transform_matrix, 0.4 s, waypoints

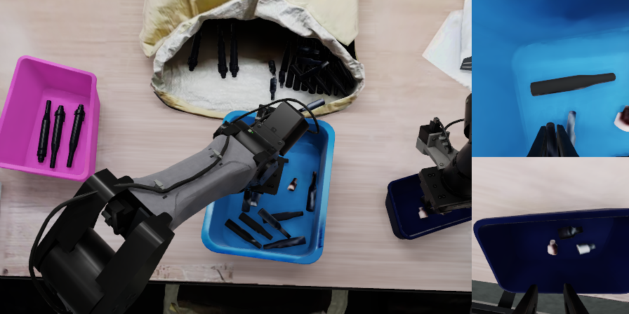R 315 -280 77, -14 -3 -99, 35 -94 -2, 28. L 331 45 35, 24 0 -97, -8 -100 -3, 12. Camera 54 29 812, 37 6 -93, 16 -99 0
right matrix: 0.926 0.349 -0.144 0.315 0.348 -0.937 -0.034 -0.280 -0.146 -0.019 -0.989 0.077; gripper: 0.028
left matrix: 0.967 -0.083 0.242 0.331 -0.087 -0.996 0.004 0.045 0.240 -0.025 -0.970 0.035; gripper: 0.012

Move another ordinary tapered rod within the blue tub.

right matrix: 0.930 0.350 -0.114 0.319 0.348 -0.937 -0.037 -0.278 -0.120 -0.005 -0.993 0.089; gripper: 0.039
left matrix: 0.935 -0.090 0.342 0.346 -0.090 -0.996 -0.017 0.051 0.342 -0.015 -0.940 0.037; gripper: 0.000
